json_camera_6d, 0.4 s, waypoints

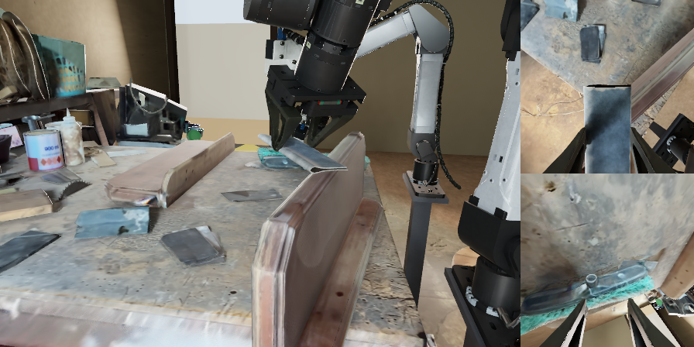R 122 -94 1152, -23 81 55, -91 -37 16, 48. L 45 -43 505, -23 72 65, 89 -10 44, 51. Camera 354, 0 -96 -29
{"right": {"position": [0.122, -0.094, 1.152], "rotation": [-0.333, 0.462, -0.822, -0.915, -0.371, 0.162], "gripper": 0.048}, "left": {"position": [0.045, -0.043, 0.505], "rotation": [-0.381, -0.682, 0.624, 0.895, -0.101, 0.435], "gripper": 0.051}}

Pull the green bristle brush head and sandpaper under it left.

{"right": {"position": [0.132, -0.087, 1.167], "rotation": [-0.326, 0.499, -0.803, -0.924, -0.349, 0.159], "gripper": 0.048}, "left": {"position": [0.046, -0.043, 0.505], "rotation": [-0.381, -0.682, 0.624, 0.895, -0.102, 0.435], "gripper": 0.040}}
